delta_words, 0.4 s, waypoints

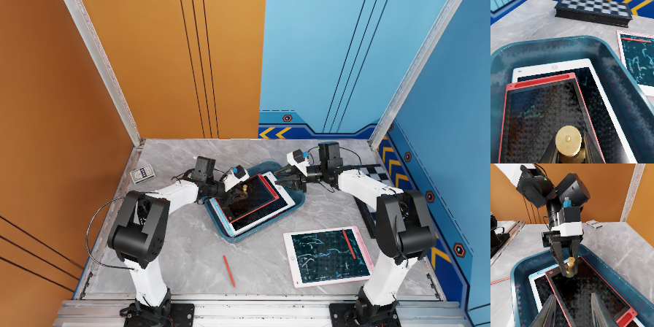R 114 678 505, -98 22 3, 3 0 100, 36. L -3 767 500, 83 52 18, 26 -7 -96, 25. Camera 875, 0 77 64, 100 0 0

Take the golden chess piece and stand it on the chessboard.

R left 7 down 3 away 3 cw 1 tipright 1 close 1 L right 37 up 28 away 7 tipaway 5 cw 9 tipright 5 close 4
